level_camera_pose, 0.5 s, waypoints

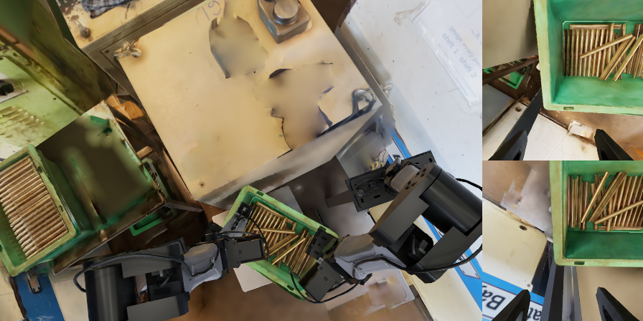R 150 940 -69, 5 100 -1, -87 4 49, 68. L -114 950 -43, 0 99 13, 86 7 -50, 69. Camera 865, -8 98 18, 100 8 0
R538735233505600499413504549068 L472738239500599513586507450069

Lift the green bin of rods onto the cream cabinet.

R538750232502600499413502549068 L468749243502599516587506451068
